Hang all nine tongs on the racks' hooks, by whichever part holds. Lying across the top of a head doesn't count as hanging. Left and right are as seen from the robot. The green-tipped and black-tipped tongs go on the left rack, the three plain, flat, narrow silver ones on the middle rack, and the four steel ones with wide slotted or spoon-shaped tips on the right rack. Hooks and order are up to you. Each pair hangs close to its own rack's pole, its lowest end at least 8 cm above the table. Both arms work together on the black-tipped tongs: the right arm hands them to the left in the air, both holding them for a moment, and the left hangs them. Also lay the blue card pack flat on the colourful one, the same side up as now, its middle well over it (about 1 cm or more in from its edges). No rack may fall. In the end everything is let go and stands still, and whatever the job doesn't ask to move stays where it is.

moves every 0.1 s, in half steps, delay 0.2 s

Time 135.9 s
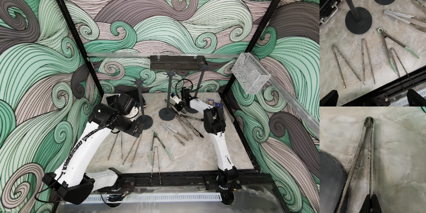C549 R537713435463581546570492571004 L466644340516592536591500459094

R545280478557524518497
R549282482575528523497
R556298478584532526497
R562302481588536528497
R559290478592536529497
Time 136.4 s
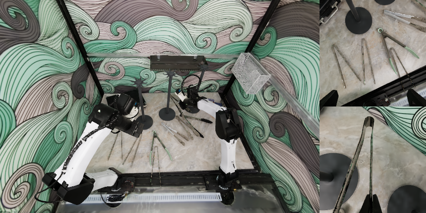C549 R544687424464566566577481561004 L466644340516592536591500459094

R556274470595536530497
R560260461598536530497
R563258453596536531497
R576266455593540534497
R587280453589542538497
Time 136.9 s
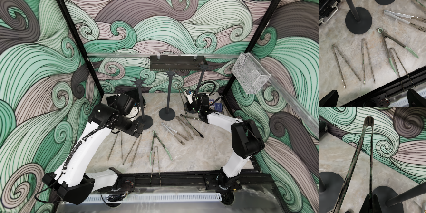C549 R554663416473528592588468535004 L466644340516592536591500459094

R595304462580540540497
R601324465573540541497
R596352477564534537497
R591376484557532535497
R570408493544522527497
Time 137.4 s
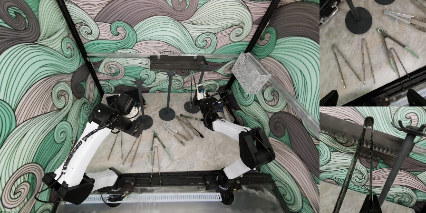C549 R566638413491487599596474505004 L466644340516592536591500459094

R549442504533516521497
R532456503522510515497
R526450495521508514497
R522438488521506514497
R522436485521506514497
